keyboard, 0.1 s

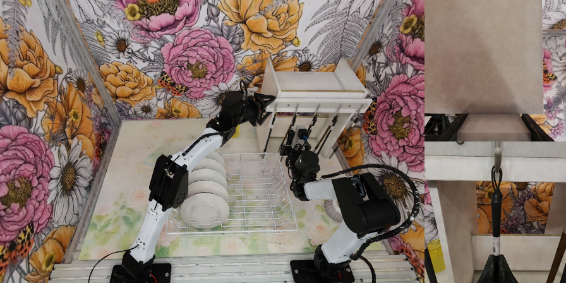R 311 648 593, 2 -13 99, 100 -2 -2, 6. L 215 536 633, 89 1 45, 1 -100 1, 59. Camera 868, -1 76 65, 100 1 0

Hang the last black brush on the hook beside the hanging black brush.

R> x6 L> x12
